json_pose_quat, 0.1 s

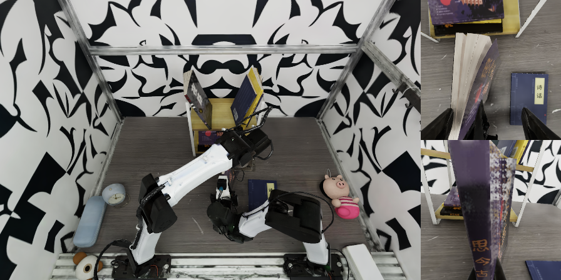R 283 -2 111, 99 -15 -8, -13 -98 16, 9. L 305 -30 220, 47 -4 -88, -9 -100 0, 77. Camera -120 67 891, 62 -1 -78, -1 -100 0
{"right": {"position": [0.283, -0.002, 0.111], "rotation": [0.103, 0.734, 0.003, 0.671], "gripper": 0.009}, "left": {"position": [0.305, -0.030, 0.220], "rotation": [0.013, 0.969, -0.041, 0.244], "gripper": 0.077}}

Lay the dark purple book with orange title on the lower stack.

{"right": {"position": [0.283, -0.001, 0.111], "gripper": 0.000}, "left": {"position": [0.314, -0.019, 0.248], "rotation": [0.024, 0.969, -0.034, 0.245], "gripper": 0.075}}
